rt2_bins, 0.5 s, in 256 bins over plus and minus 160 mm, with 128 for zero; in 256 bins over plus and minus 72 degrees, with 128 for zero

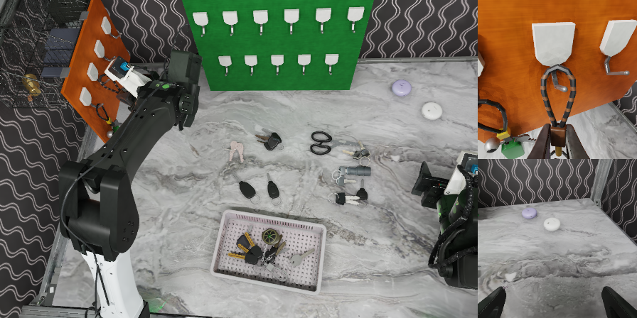R 364 -343 88, 93 -16 -33, -18 -98 -4, 90. L 480 366 222, 35 90 -27, 94 -35 5, 14. Camera -3 -1 868, 44 13 -89, 7 -99 -11

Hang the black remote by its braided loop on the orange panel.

0 128 128 128 128 128 128 0 128 128 128 128 128 128 228
